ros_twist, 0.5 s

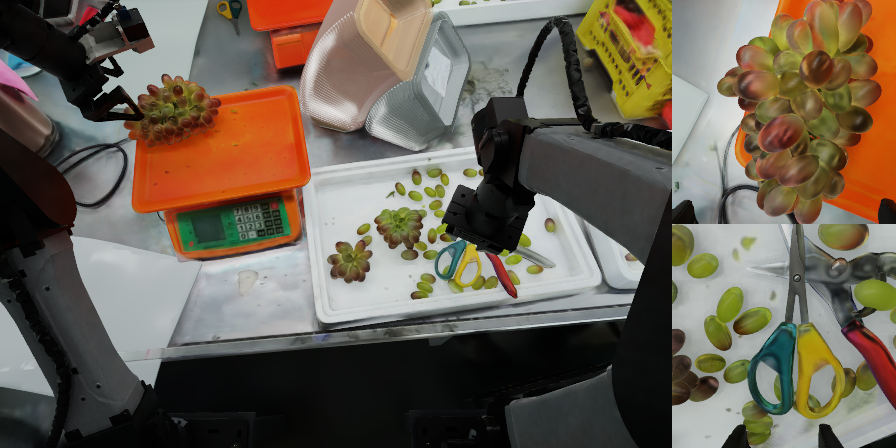R 281 -216 104, 3 0 -100, -47 -88 -1, 36. L 503 321 216, 29 -25 -93, -87 -48 -14, 93. Camera 50 -29 654, 43 3 -90, -1 -100 -4

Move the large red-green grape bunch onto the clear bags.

right_twist: {linear: {x: 0.000, y: -0.001, z: -0.001}, angular: {x: -0.01, y: 0.00, z: 0.00}}
right_gripper: {position: 0.036}
left_twist: {linear: {x: 0.001, y: 0.000, z: 0.000}, angular: {x: -0.01, y: 0.00, z: -0.01}}
left_gripper: {position: 0.093}
